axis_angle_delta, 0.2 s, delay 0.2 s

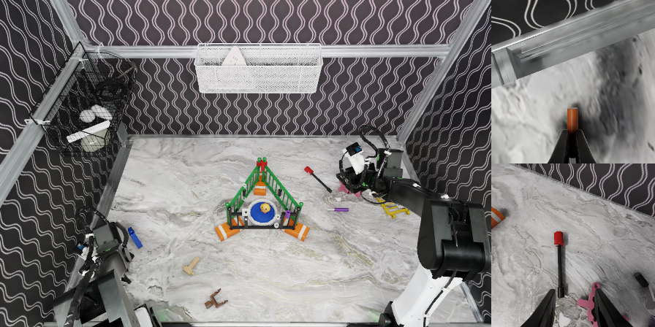R 472 -266 106, 68 40 -61, 51 -86 0, 39. L 179 465 15, 18 47 -87, 93 -37 0, 9. Camera -125 56 891, 63 1 -78, 0 -100 -1

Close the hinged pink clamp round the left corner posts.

right position: -5.9 -9.9 -3.5; rotation: 0.23 -0.97 -0.03 9.9; gripper: 4.0
left rotation: 0.57 0.72 0.40 0.1; gripper: 0.0
